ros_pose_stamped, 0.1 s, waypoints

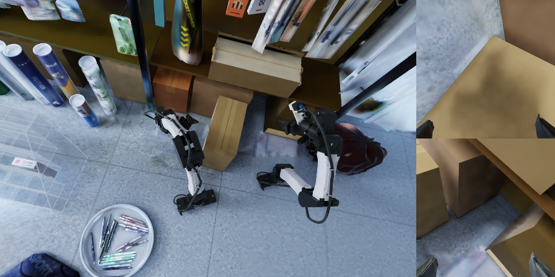R 211 -227 365, 81 12 -58, 31 -92 23, 82. L 361 163 114, 5 -79 -61, 40 -54 74, 92. Camera -118 380 1186, 34 -24 -91, -29 -95 15
right_pose: {position: {x: 0.2108, y: -0.2269, z: 0.3649}, orientation: {x: 0.868, y: 0.192, z: 0.458, w: 0.030}}
right_gripper: {position: 0.0820}
left_pose: {position: {x: 0.3606, y: 0.1626, z: 0.1143}, orientation: {x: 0.875, y: 0.193, z: -0.067, w: 0.438}}
left_gripper: {position: 0.0918}

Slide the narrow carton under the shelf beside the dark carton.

right_pose: {position: {x: 0.2011, y: -0.2357, z: 0.3932}, orientation: {x: 0.901, y: 0.123, z: 0.416, w: -0.004}}
right_gripper: {position: 0.0918}
left_pose: {position: {x: 0.3380, y: 0.1445, z: 0.0967}, orientation: {x: 0.835, y: 0.245, z: -0.160, w: 0.465}}
